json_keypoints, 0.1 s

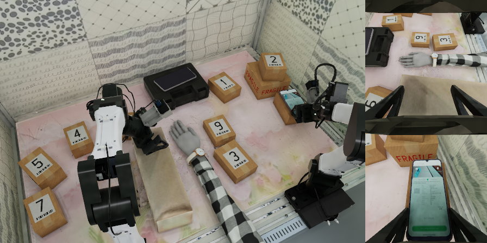R 262 -454 73, 67 -15 -72, -23 -97 -1, 75. L 316 113 186, -1 -69 -72, -100 0 2, 91. Camera -186 270 909, 56 -27 -78, -43 -90 0
{"right": {"points": [180.9, -436.7, 160.1, 272.4, -408.3, 73.7, 251.1, -500.5, 72.6]}, "left": {"points": [317.7, 196.0, 272.9, 260.6, 112.6, 187.8, 371.3, 113.0, 185.1]}}

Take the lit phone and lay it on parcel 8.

{"right": {"points": [181.8, -437.7, 158.4, 269.2, -429.5, 72.2, 257.1, -482.2, 71.8]}, "left": {"points": [317.8, 196.0, 272.7, 260.0, 112.6, 187.6, 371.9, 113.0, 184.9]}}
